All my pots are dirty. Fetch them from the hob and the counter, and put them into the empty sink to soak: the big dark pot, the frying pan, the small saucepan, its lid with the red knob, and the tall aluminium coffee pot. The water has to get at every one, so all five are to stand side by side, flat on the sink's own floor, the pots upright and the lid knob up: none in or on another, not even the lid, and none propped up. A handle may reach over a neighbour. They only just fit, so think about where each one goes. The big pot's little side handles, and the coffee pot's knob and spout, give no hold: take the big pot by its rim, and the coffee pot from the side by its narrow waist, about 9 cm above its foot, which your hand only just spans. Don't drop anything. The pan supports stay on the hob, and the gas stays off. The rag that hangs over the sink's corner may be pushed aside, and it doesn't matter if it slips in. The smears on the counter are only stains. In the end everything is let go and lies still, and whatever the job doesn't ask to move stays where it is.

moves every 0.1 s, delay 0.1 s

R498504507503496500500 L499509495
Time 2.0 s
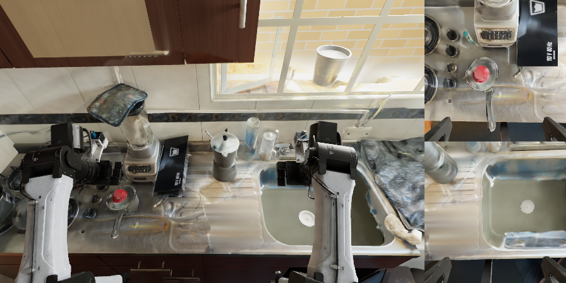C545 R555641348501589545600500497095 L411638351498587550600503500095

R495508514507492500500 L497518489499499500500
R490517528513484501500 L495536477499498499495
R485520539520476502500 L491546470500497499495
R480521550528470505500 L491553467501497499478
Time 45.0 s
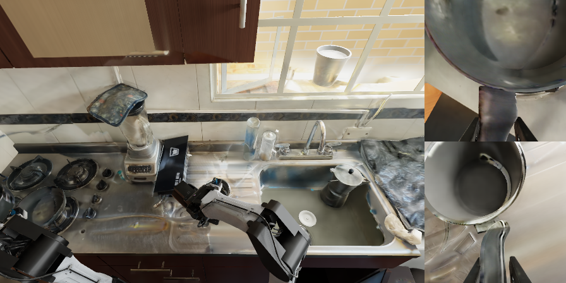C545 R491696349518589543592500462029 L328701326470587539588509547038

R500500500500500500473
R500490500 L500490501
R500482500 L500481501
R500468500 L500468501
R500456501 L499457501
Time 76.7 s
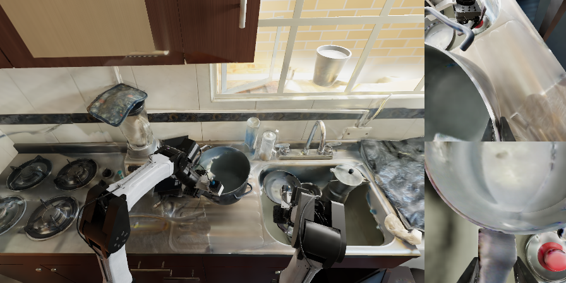C545 R562725360494587549599511493037 L491678354559580489455521413008

R501533504 L501522498505503500493
R501544503 L501525500505503500493
R501539504 L502521504506502500493
R502535506503498498490 L502519507507502499493
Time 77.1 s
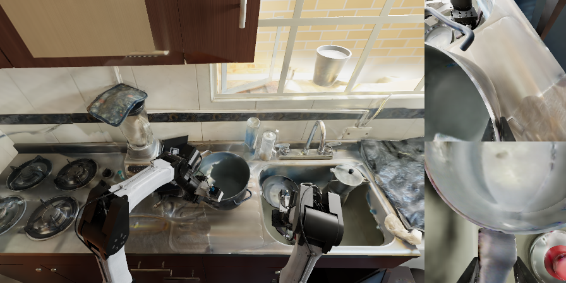C545 R561738359493589546599512494037 L491685351558580488454520413008

R504529510505498498490 L502517508507502499493
R504524511506498498490 L502514508506502499493
R503521509505498498490 L502515507506502500493
R503517510505498498490 L502517507505502500493
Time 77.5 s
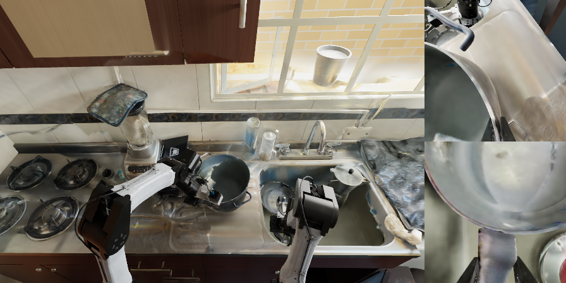C545 R561747358493589546599511494037 L491688352559580490454523414008

R504512511506498498490 L501517506504501500493
R503511510505498498490 L500514505503501501493
R502510508504499499490 L500511505503501501493
R502510507503499499490 L501509505503501501493
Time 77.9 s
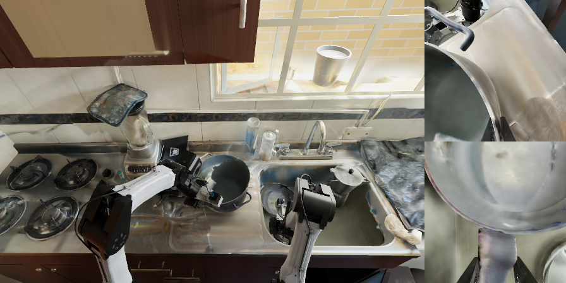C545 R562751360494588548599510495037 L491690352560580491454524414008

R501508506 L500509505503501501493
R501509505 L500510504502501501493
R501510504 L500509503
R500511503 L499508503
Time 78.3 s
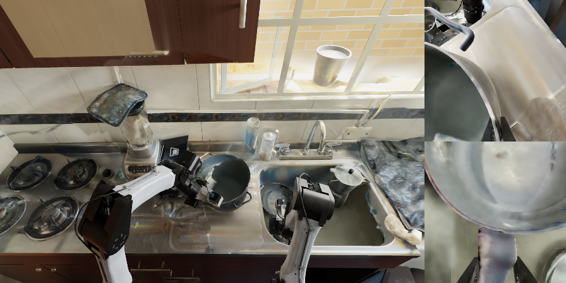C545 R562753361494587549599510495037 L492691353560579492454526415008

R500510502 L499507502
R500507502 L499506501
R500504503 L499504500
R500503503502499500524 L499502500500500501538
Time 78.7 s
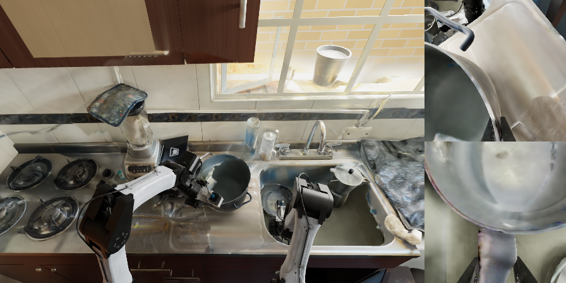C545 R562755361494587549599510495037 L491692353559580492454526415008

R500503502501499500524 L500501499500500501538
R500503501501499500522 L497502496498499502527
R496508491496499502500 L492506489492498505500
R493512483493499503500 L490507486491497506500
